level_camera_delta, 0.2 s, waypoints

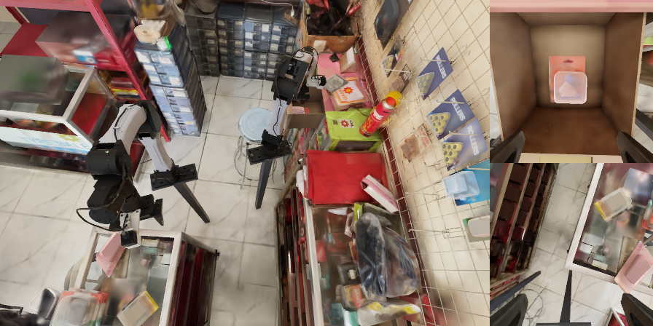R -294 719 119, 12 89 -45, -97 0 -26, 92. L 288 962 810, 25 97 1, -1 2 -100, 91. Camera 1313, 0 91 41, 100 0 0

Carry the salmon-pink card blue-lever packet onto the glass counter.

R500500500 L504519512499500501501
